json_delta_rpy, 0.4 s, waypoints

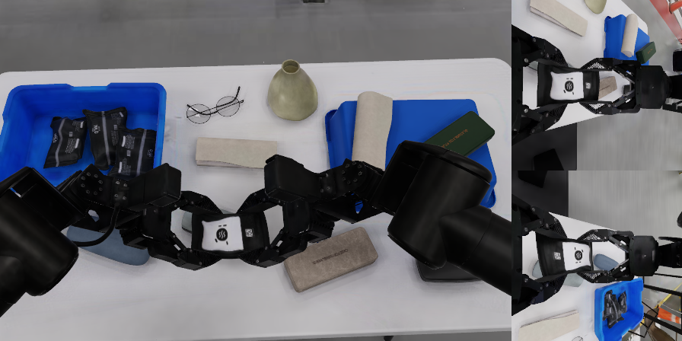R 390 20 130, -1 71 -71, 100 1 0, 68. L 390 65 124, 0 -70 -71, -100 -1 0, 70. Camera 136 7 852, 46 -1 -89, -3 -100 0

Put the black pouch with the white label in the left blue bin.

{"right": {"position": {"x": -1.3, "y": 0.7, "z": -0.7}, "rotation": {"roll": 0.0, "pitch": 0.1, "yaw": 0.1}, "grip": 0.90}, "left": {"position": {"x": -0.3, "y": -1.3, "z": 1.0}, "rotation": {"roll": -0.1, "pitch": 0.0, "yaw": -0.2}, "grip": 0.61}}
